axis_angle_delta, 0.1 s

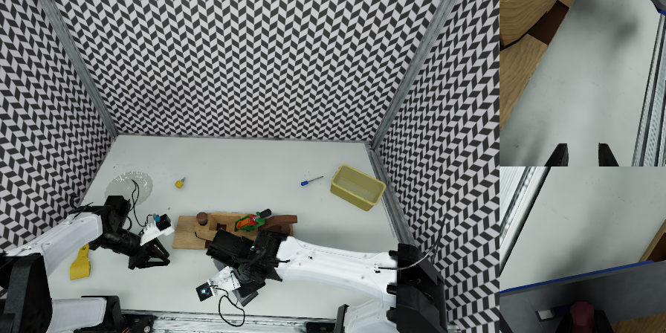R 115 -16 109, 15 24 -96, 84 48 25, 16. L 166 195 77, -5 -70 -71, -85 -35 40, 24. Camera -110 -51 817, 65 2 -76, 4 -100 1

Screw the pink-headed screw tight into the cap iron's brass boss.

right position: 1.0 1.5 3.9; rotation: 0.78 -0.35 0.52 17.3; gripper: 0.0
left position: 0.0 0.0 0.0; rotation: -0.06 0.98 0.20 0.1; gripper: 2.9
